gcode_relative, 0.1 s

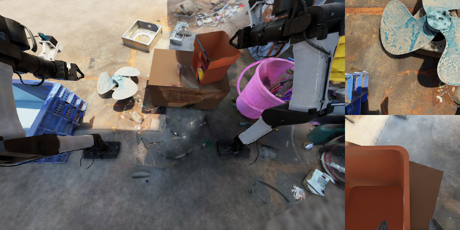R 390 -272 414, 71 23 -66, 31 -95 0, 39. L 273 443 312, 49 1 -87, -2 -100 -2, 95. Camera -84 16 710, 39 -5 -92, -1 -100 5

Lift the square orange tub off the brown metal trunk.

T1 G91 G1 X5.6 Y1.9 Z-7.3 A-0.3 B1.2 C-0.2 S39.5
